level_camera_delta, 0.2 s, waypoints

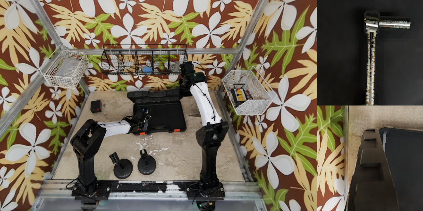R 141 614 595, -2 85 53, 6 53 -85, 36. L -118 860 502, 18 83 53, 95 0 -31, 18. Camera 889, -1 79 62, 100 2 0

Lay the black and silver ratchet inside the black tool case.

R500500500500500500464 L497510502501500498482
